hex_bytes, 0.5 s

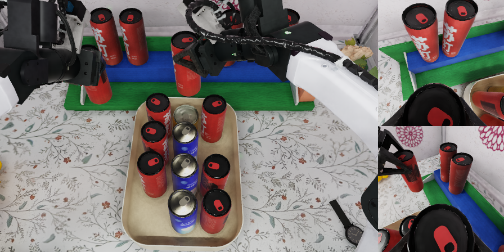R -2 446 450, -78 49 39, 47 5 88, 55. L -211 481 447, 18 70 70, 97 0 -25, 55. Camera 700, 1 86 52, 100 -1 0

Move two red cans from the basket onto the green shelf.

84180C7F680283F7E1D9465C6A1B0C8E87A2739D93
